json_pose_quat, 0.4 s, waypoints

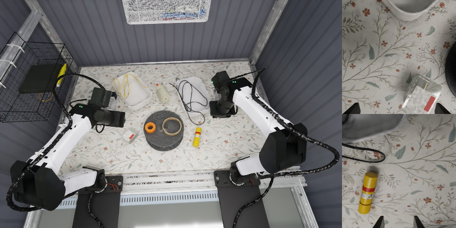R 251 -234 143, 12 4 -99, 0 -100 -4, 29. L 260 230 134, 40 -12 -91, -18 -98 5, 76. Camera -158 -11 871, 51 -1 -86, -5 -100 -1
{"right": {"position": [0.251, -0.234, 0.143], "rotation": [0.019, -0.998, 0.002, -0.059], "gripper": 0.029}, "left": {"position": [0.260, 0.230, 0.134], "rotation": [0.042, 0.974, -0.085, 0.207], "gripper": 0.076}}

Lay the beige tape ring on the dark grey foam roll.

{"done": true}
